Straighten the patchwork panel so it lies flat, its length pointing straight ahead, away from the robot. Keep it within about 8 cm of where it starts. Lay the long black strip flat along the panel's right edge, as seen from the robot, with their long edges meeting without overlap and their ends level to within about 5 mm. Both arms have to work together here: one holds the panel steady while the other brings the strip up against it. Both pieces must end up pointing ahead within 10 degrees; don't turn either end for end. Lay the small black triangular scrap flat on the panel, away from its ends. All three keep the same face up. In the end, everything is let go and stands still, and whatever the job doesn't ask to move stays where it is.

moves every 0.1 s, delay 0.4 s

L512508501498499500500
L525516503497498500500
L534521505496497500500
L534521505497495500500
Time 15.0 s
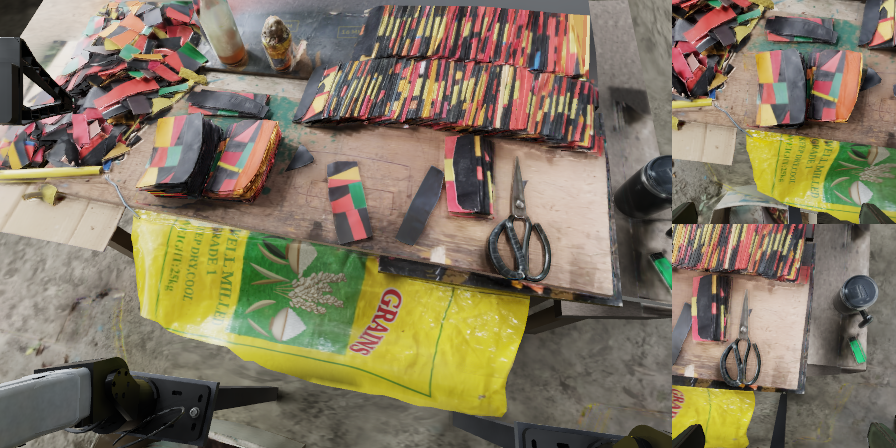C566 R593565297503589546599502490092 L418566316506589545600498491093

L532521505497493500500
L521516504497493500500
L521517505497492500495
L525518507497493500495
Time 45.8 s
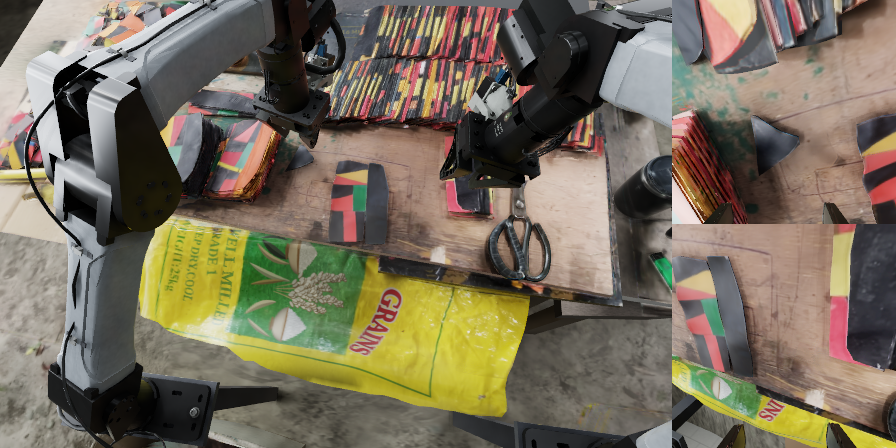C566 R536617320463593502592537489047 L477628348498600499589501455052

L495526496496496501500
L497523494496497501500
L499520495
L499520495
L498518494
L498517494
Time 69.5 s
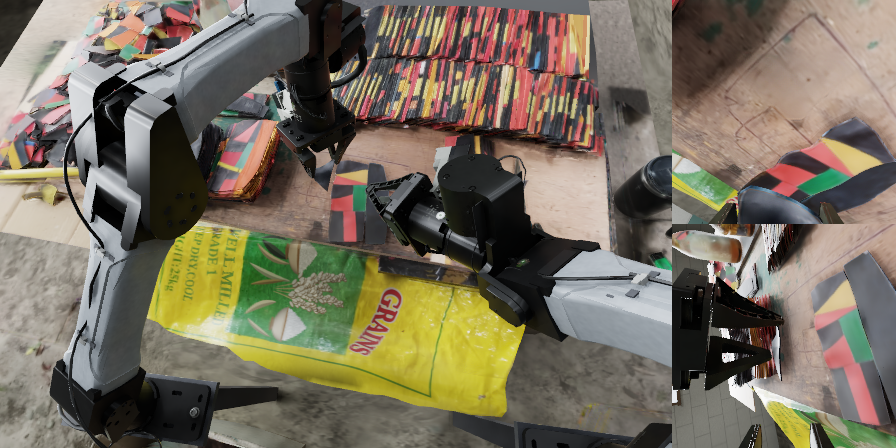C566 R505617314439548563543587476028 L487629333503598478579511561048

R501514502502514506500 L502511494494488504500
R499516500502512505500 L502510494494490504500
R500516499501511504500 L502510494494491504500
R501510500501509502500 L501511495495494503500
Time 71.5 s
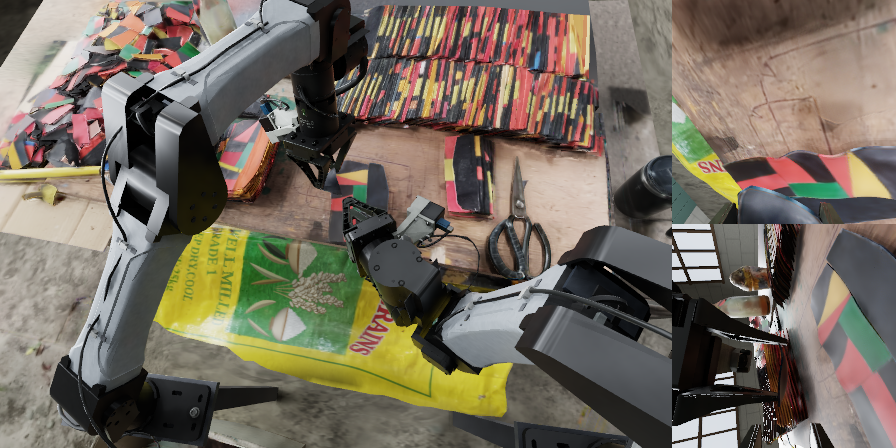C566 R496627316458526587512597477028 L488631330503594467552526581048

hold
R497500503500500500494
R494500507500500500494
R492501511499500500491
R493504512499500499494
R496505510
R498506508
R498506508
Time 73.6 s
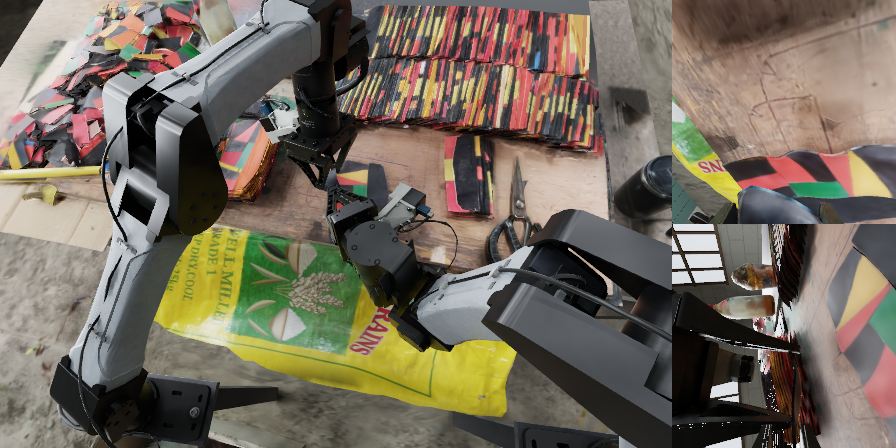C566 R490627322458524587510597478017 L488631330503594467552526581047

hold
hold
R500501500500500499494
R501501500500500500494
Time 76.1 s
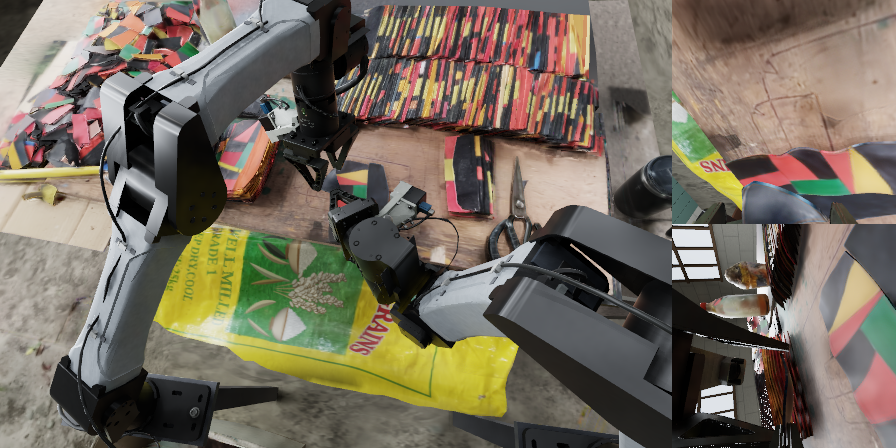C566 R491630323457527586514596476003 L488630330503595468554525580060

R494475504506491488500 L482467518517515504500
R493475505506490488500 L484474516514512504500
R494477505506489485500 L485476515513511503500
R495476506506488482500 L487478511511508502500
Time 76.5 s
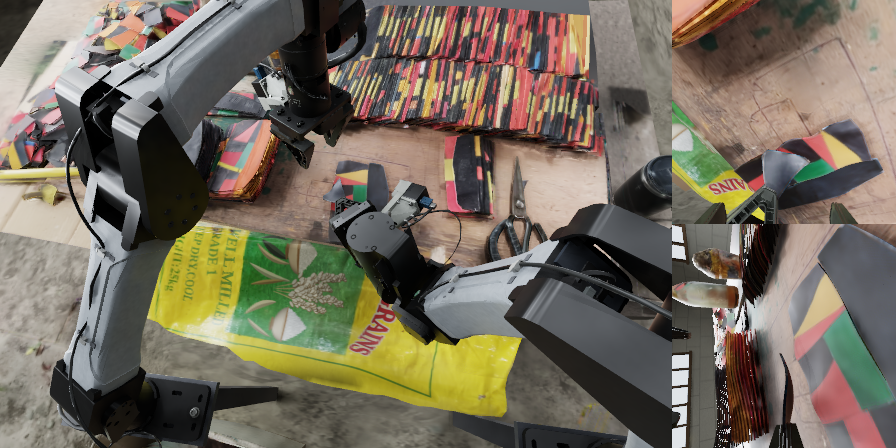C566 R493634321459540582537589474003 L485619335499599485568511573060

R493473507507488482500 L490479508509505501500
R493472507507488482500 L492481506508503500500
R493473506507487481500 L493483506507502500500
R494474507507487481500 L493483505506501500500
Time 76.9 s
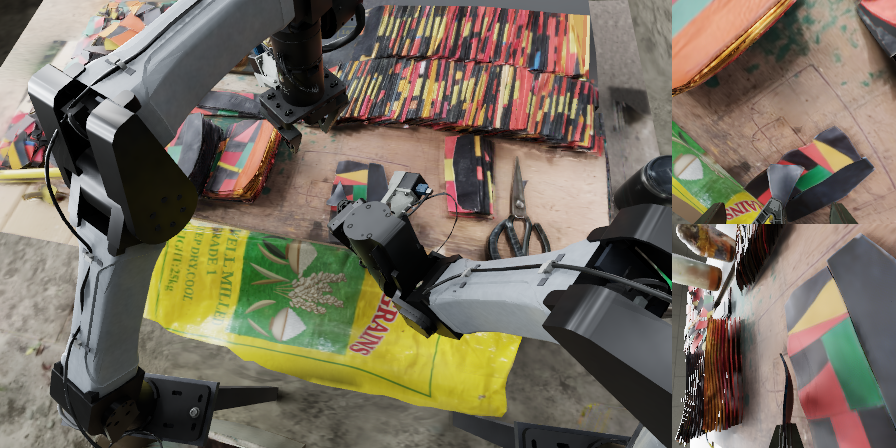C566 R494634320459549577556580479003 L482615338495600495576507564060

R494474507507487481500 L494482505506500500500
R494474508507488481500 L495484504505500499500
R494474508507488481500 L496490503504500499500
R494473508507488481500 L497497503
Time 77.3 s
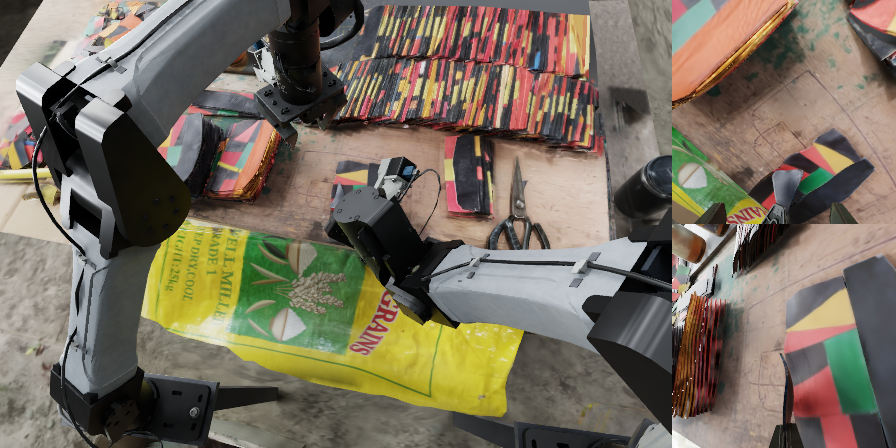C566 R494634320463558573576564487003 L481614339494600498578506562060

R495474509507488481500 L497502501
R496475509508489481500 L498504501
R496476509508489480500 L499504501
R496480508507489479500 L500503500
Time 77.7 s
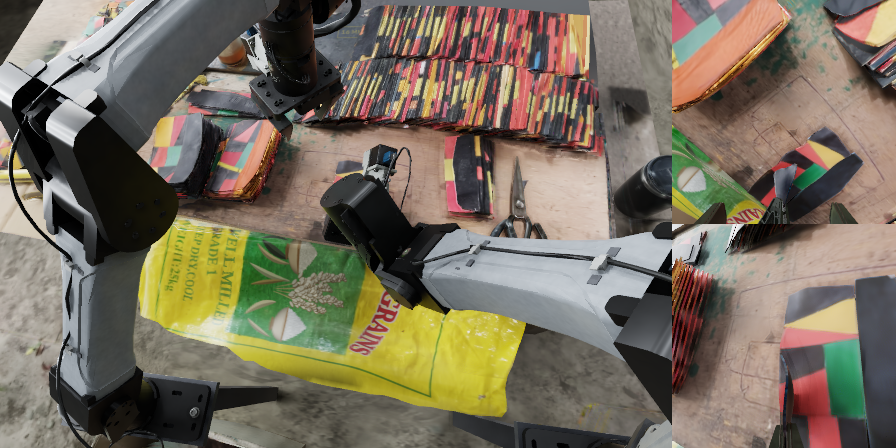C566 R494634320469567567590543498003 L481610340495600504579502561060

R494482507507489479500 L500503500
R494487506506488478500 L500503500
R496493505505489477500
R497496505504489476500
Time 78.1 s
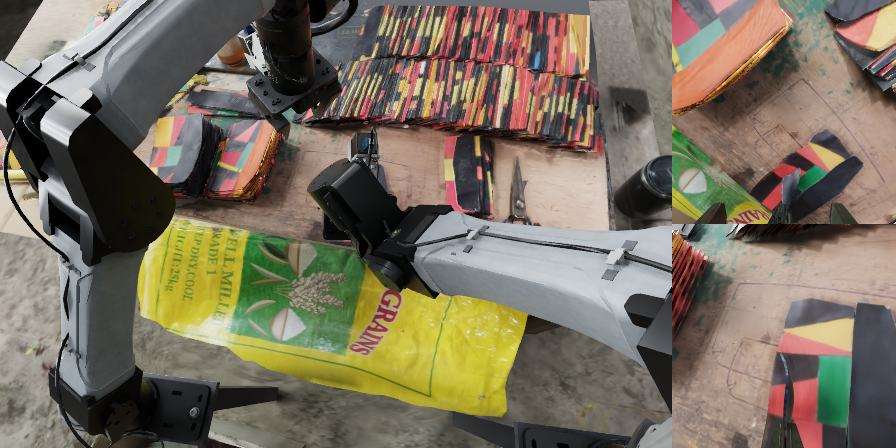C566 R495632321477572565597522510003 L480609340495600504579502562060

R497495505505489476500
R496494506505489476500
R496494505505489476500
R497495506505489476500
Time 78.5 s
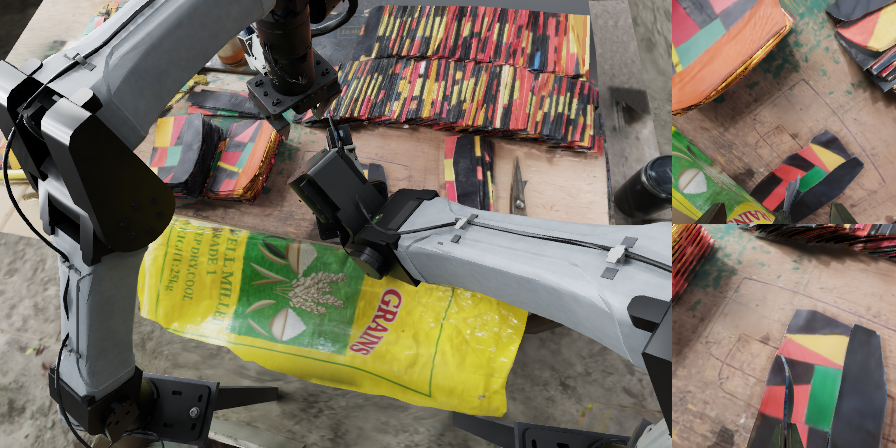C566 R495630322486575564597498523003 L480610340495600504579502562060

R497495506505489476500
R497495506504489476500
R497495505504489476500
R497495505504489476500
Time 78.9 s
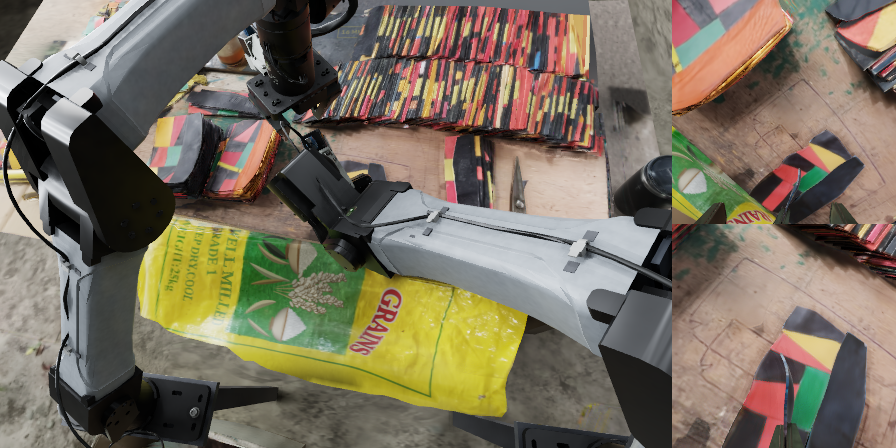C566 R495631322498577564590474534003 L480610340495600504579502562060

R497496505505489476500
R497496506505489476500
R497496505504489475500
R497496505504489475500
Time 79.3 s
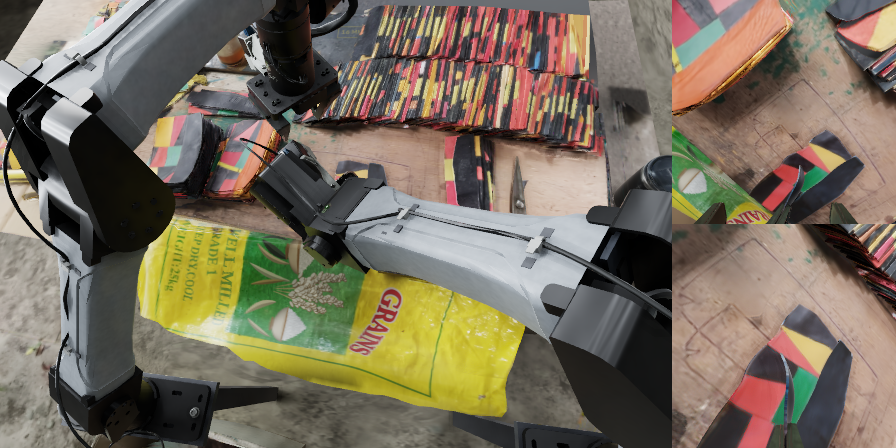C566 R495632322510575565574451545003 L480610340495600504579502562060

R497496506504489476500
R497496505504490478500
R497496504504492481500
R497494503504495487500
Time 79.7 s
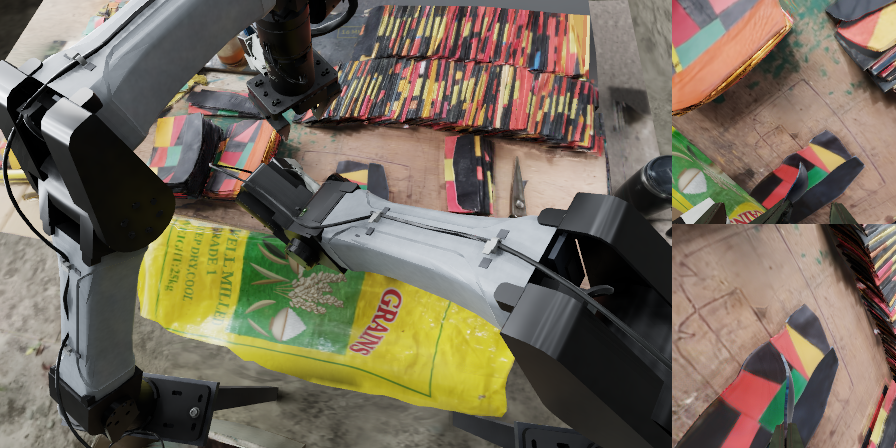C566 R495633323519571567556436552003 L480610340495600504579502562060

R497493503504497493500
R497493503503499497500
R496494503503499498500
R496494502
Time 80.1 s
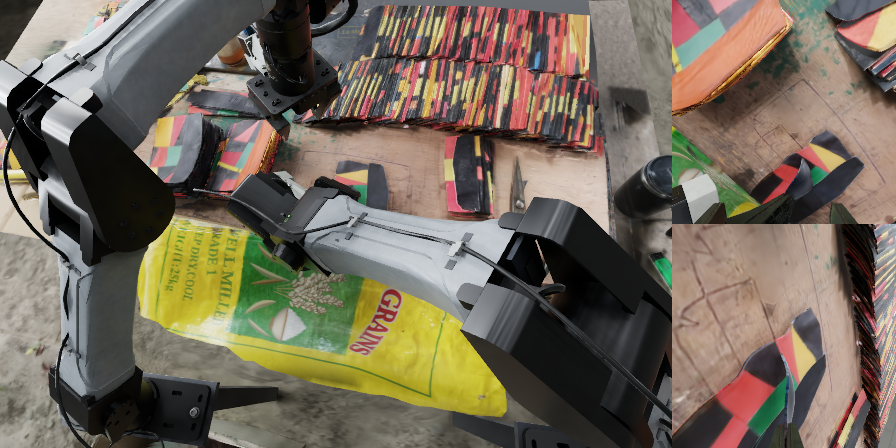C566 R495634323527566570536425556003 L480610340495600504579502562060

R496494502
R496495502
R497497501
hold
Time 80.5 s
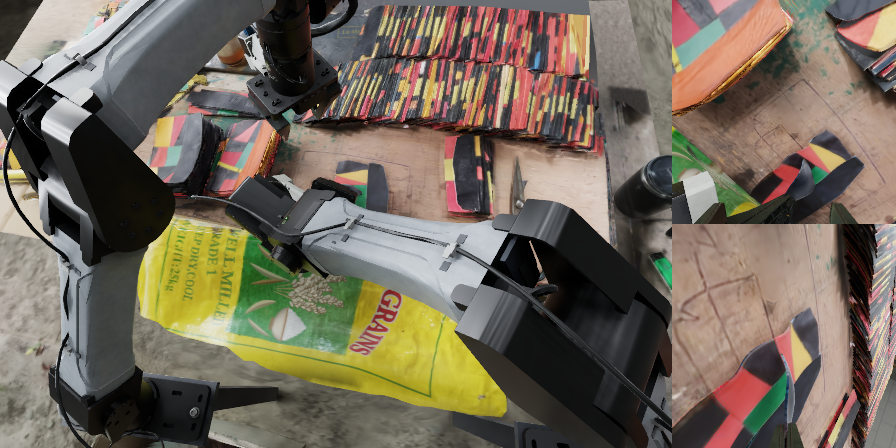C566 R495634324528564571531424556003 L480610340495600504579502562060

hold
hold
hold
hold
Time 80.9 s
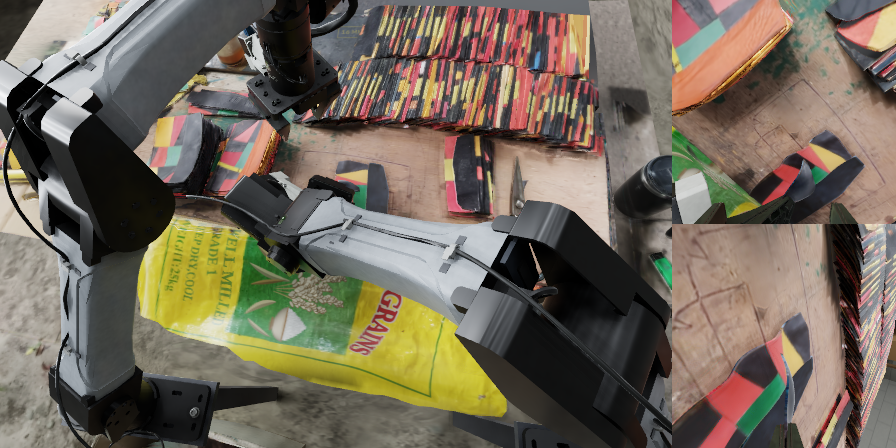C566 R494632324528562573531422555003 L480610340495600504579502562060

hold
R500503501
R500506503
R500508503
R501508503
R502507502
R502505502
R503504502
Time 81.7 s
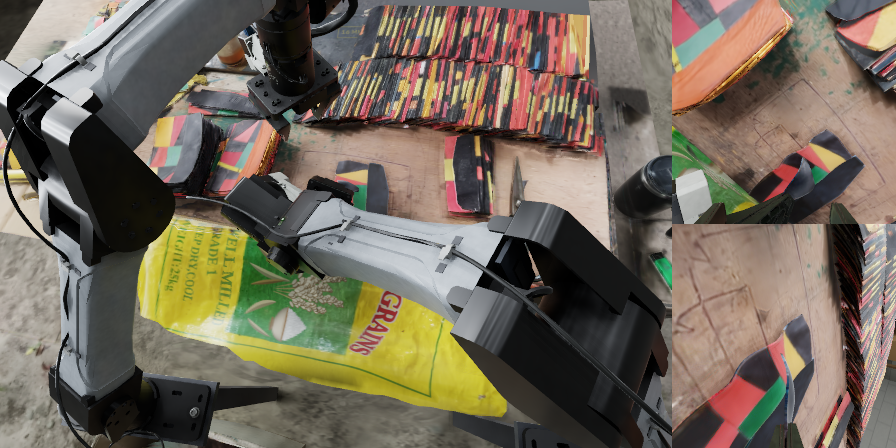C566 R493634325528562573531422554003 L480610340495600503579502562060

R504503501
R504503501
R504503501
R504503501
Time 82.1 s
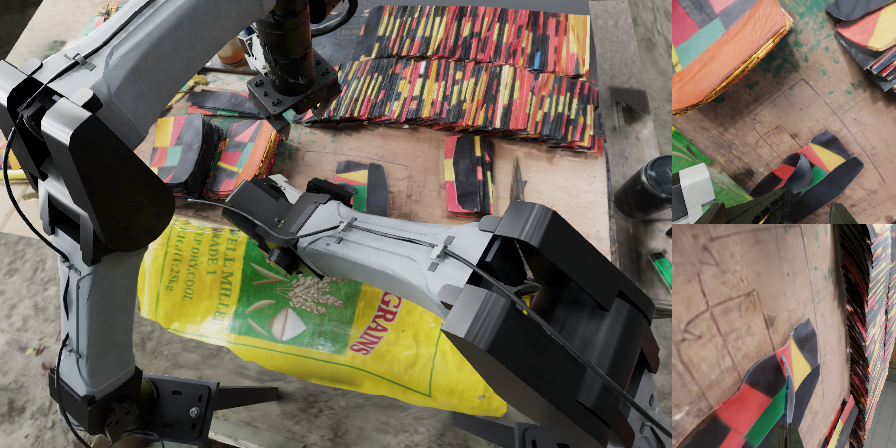C566 R493635325528562573531422554003 L480610340495600503579502562060

R504503501
R503503500
R502503499
R502503499
R502503499
R502503499
R502502499
R501502499
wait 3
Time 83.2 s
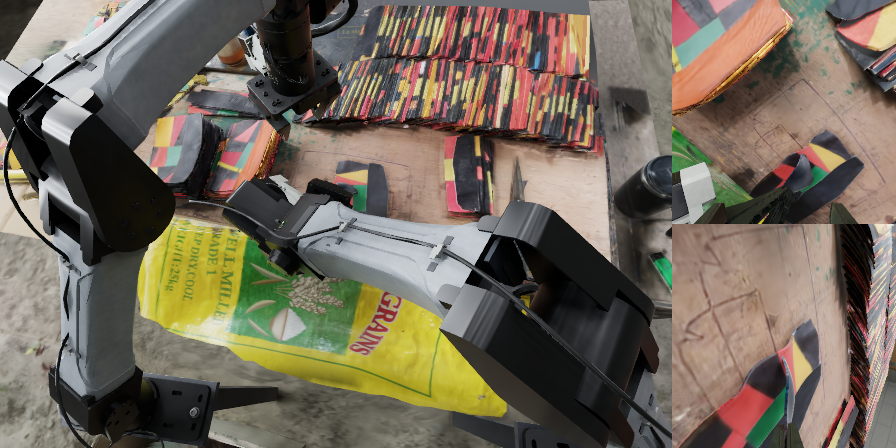C566 R493635325528562573530422555003 L480610340495600503579502562060

R500500500500500501514
R500500500500500501512
R500500500500500500507
hold
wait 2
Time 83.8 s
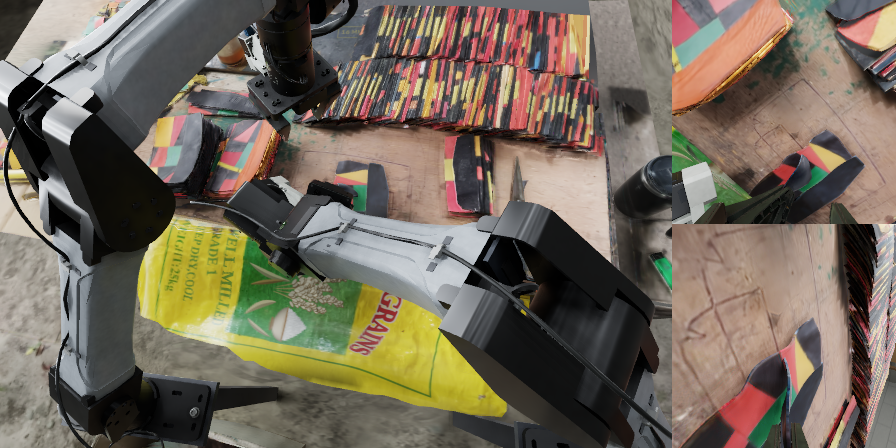C566 R493636325528562573530422555011 L480610340495600503579502562060

R499497496
R498496492
R496494486
R496492481
R492488475
R491485472502501503500
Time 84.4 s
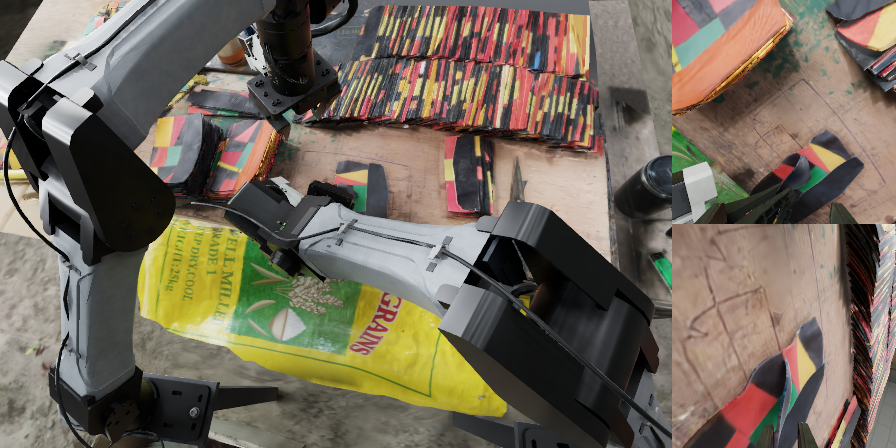C566 R493636324528562573530422555015 L480610340495600503579502562060

R496472476503494504506
R503460481504488505506
R512449486504482504509
R517445488502478502506
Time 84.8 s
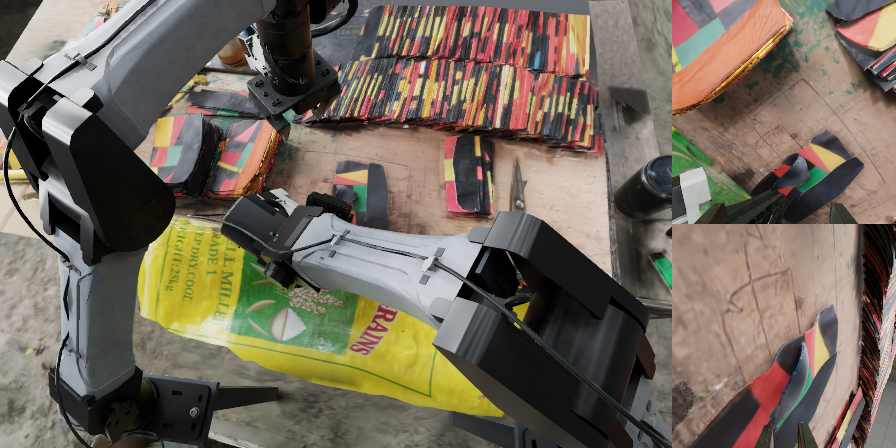C566 R493637319529564571527423558015 L480610340495600503579502562060

R527451488500475499506
R535457489499474497500
R530469493499479496500
R516478495499484496500
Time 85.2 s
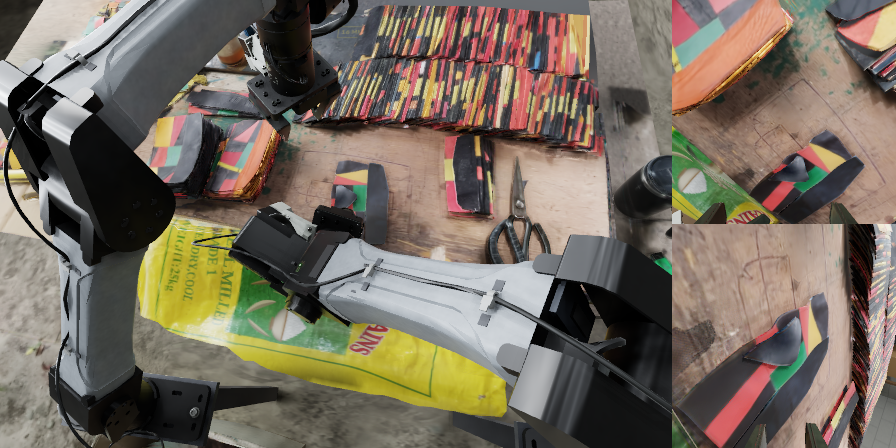C566 R496630312518562576525422558025 L480610340495600503579502562060

R505488495499488497500
R503491495499491499500
R505487498500494501500
R505484499501495502500
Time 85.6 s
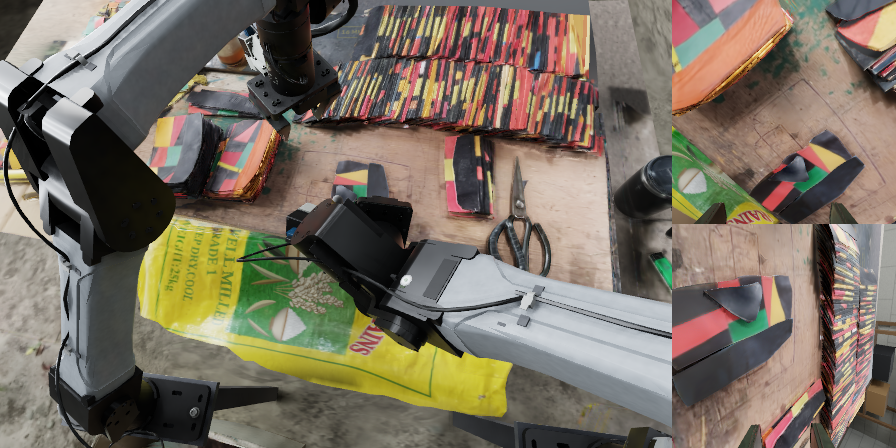C566 R507618310502562578514422561029 L480610340495600503579502562060

R504484499501495503500
R502486498501496503500
R500488498501497503500
R498489499502498503500
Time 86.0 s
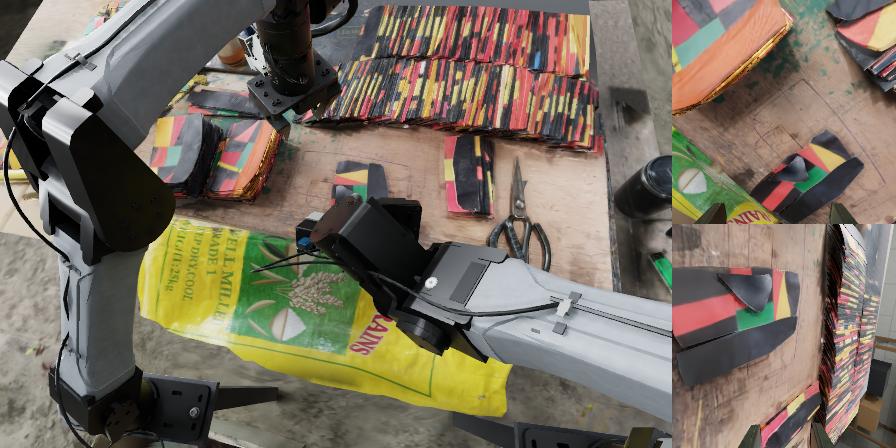C566 R509618309498564577506423564029 L480610340495600503579502562060

R498489499502498503500
R499489499502499503500
R499489499
R499491499
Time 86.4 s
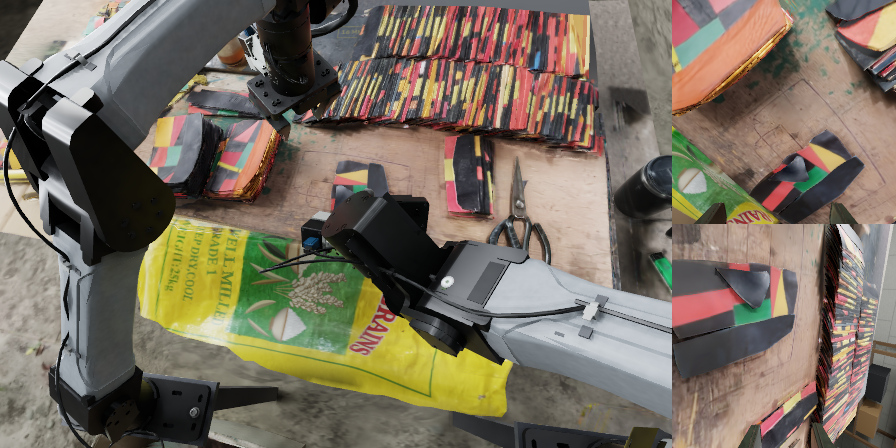C566 R510617309496564577504423564029 L480610340495600503579502562060

R499495500
hold
hold
hold
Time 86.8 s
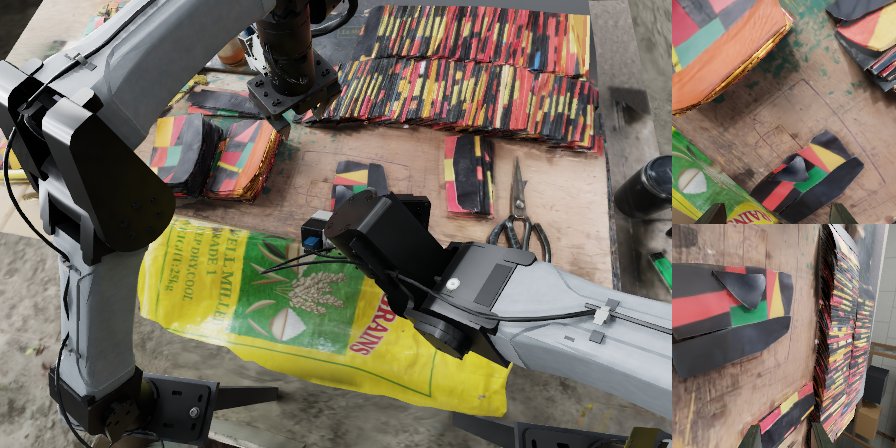C566 R510615309495563577505423563029 L480610340495600503579502562060

hold
hold
hold
hold
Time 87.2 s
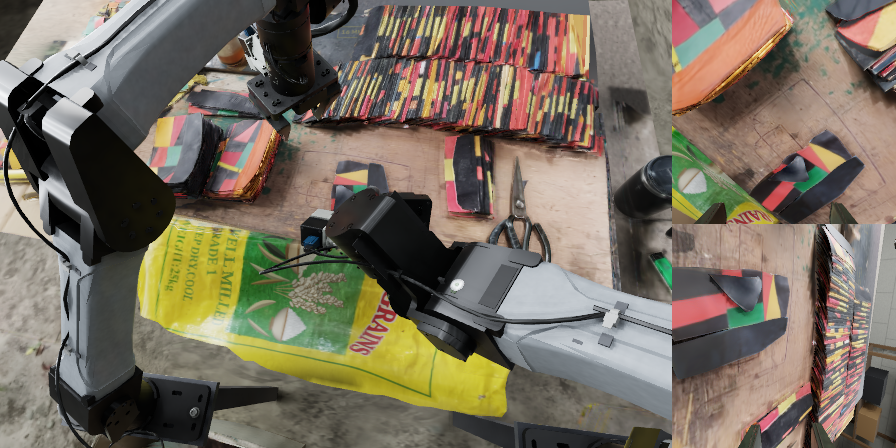C566 R510614309494563578505423563029 L480610340495600503579502562060

hold
hold
hold
hold
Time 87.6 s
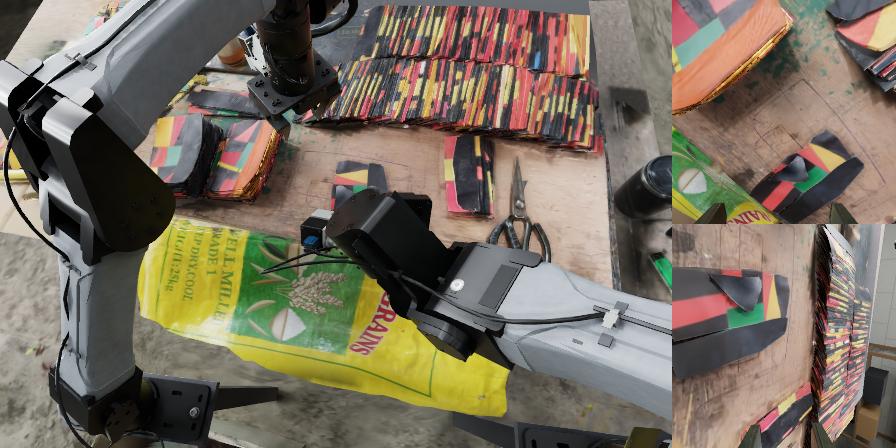C566 R510614309494563578505423563029 L480610340495600503579502562060

hold
hold
hold
hold
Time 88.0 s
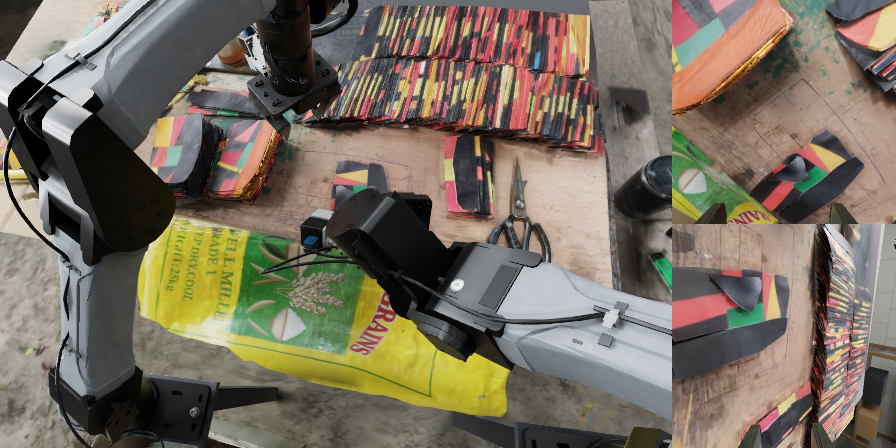C566 R510614309494563578505423563029 L480610340495600503579502562060

done
